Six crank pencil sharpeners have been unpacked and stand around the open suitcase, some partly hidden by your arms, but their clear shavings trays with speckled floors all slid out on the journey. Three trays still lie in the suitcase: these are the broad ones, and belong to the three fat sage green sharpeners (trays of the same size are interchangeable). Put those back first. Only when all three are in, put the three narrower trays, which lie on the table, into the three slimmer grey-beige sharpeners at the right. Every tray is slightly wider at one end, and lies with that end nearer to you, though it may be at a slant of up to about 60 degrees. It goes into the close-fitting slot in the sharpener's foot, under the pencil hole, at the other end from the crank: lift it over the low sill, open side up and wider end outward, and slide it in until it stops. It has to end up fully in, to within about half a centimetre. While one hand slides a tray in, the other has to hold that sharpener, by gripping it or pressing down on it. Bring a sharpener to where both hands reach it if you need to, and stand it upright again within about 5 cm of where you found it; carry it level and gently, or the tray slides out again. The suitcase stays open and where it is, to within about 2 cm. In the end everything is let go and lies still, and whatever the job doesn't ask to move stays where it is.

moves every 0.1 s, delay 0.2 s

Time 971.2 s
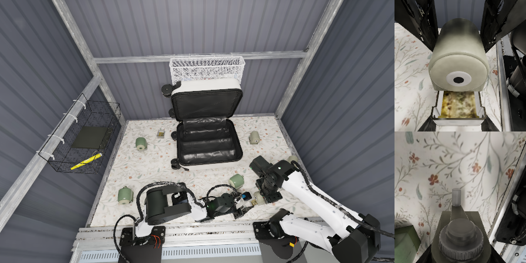C550 R574691314513599504527500404048 L560700309591531526528499404046

R496504500 L508501501
R496503500 L508500501
R497503500 L508500501
R497503500 L506500500
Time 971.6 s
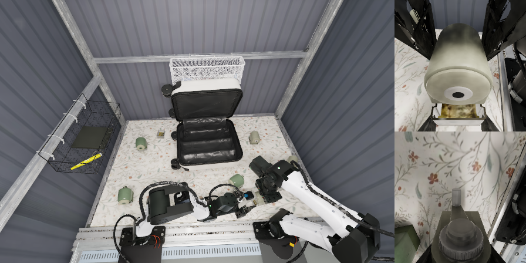C550 R573691314513599503527500404048 L562700310591531526528499404046

R497503500 L503501499
R497503500
R497503500
R498502500
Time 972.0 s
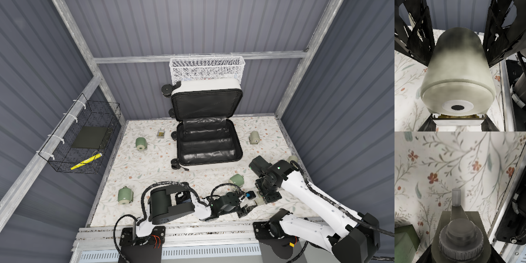C550 R573691314513599503527499404048 L564700310591531526528499404046

hold
hold
hold
hold
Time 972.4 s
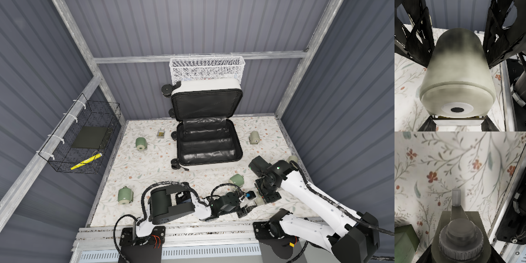C550 R573692313512599503527499404048 L564701310591532526528499404046

hold
hold
L501498500
hold
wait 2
